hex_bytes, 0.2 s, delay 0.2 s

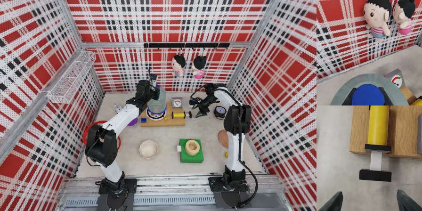R 273 730 580, -49 87 -5, -12 -1 99, 75. L -6 538 625, 41 27 87, 90 2 -43, 31. Camera 837, 0 75 66, 100 -1 0

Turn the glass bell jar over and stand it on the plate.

8008008008008008003177C68058157FC7F6800C9C
